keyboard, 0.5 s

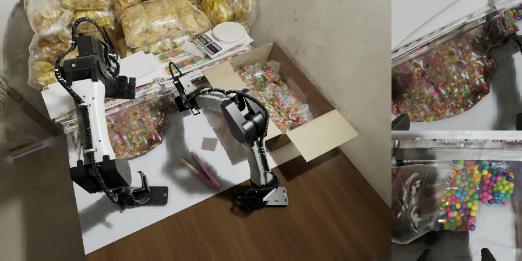R -67 849 619, -25 82 52, 91 0 42, 44. L -264 590 474, 0 89 46, 100 1 -1, 94. Camera 896, -1 88 48, 100 1 0

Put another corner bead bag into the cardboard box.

R> f1 w1 x1
